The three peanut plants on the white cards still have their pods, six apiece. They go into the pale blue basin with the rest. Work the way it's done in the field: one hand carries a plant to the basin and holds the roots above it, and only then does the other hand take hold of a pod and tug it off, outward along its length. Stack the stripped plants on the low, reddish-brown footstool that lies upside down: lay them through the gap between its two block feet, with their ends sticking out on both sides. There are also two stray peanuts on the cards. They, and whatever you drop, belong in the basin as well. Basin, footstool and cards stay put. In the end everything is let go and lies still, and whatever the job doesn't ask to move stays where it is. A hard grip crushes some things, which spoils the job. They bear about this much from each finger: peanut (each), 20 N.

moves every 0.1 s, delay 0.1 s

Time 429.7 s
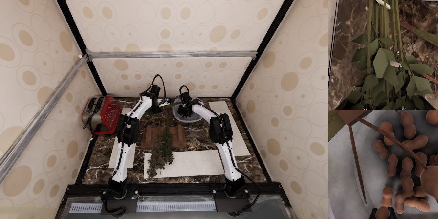C551 R532715417485590541594526478016 L484698417515590542528537411071

R501458497503489497513 L500498499
R502439497507478495500 L500495499
R508428496510465492500 L500492498
R514420496513456490500 L500491497
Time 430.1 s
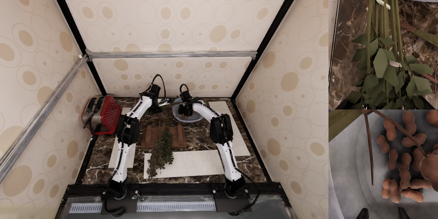C551 R533710414485591538597521488034 L484697418515589543528537412071

R533432504515452489500 L500495496
R547449509515450488500 L499498496
R541474510511458490500 L499500496
R527489511508466492500 L499499497
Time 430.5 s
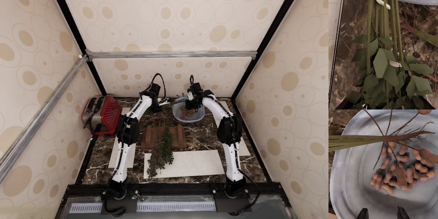C551 R545694416478589539595511529034 L484695418515589543528538412071

R500503513506476496500 L499499497
R481518516505483498500 L499499498
R475534517502489499500 L499498499
R476540520501493500500 L499498499
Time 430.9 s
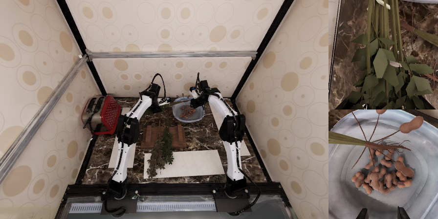C551 R550695420475589539588504547034 L484696417515590542528537411071

R479527520503495501500 L500498500
R483513519505496502500 L500498500
R487499515506497502500 L500498500
R489493513506497502500 L500498500
